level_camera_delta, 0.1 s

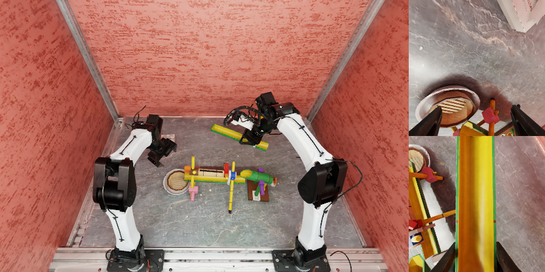R 174 675 539, -44 87 22, 46 1 89, 40. L -159 784 511, 27 95 15, 61 -29 74, 81. Camera 883, 1 77 63, 100 -1 0

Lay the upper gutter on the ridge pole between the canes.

R468459469504487506460 L495502523512512509501
